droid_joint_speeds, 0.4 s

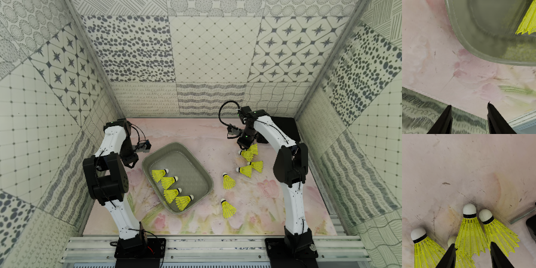R joints 17 131 122 -74 2 -36, 458 -173 96, 11 -1 -99, 79 -60 9, 41. L joints 13 110 93 -75 -7 65, 340 409 108, -9 12 -99, -79 -62 0, 40. Camera -106 62 878, 63 0 -77, 0 -100 0

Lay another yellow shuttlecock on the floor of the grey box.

[0.00, 0.00, -0.01, 0.01, 0.00, 0.00, 0.55, 0.00, 0.00, 0.00, 0.00, 0.00, 0.00, 0.55]
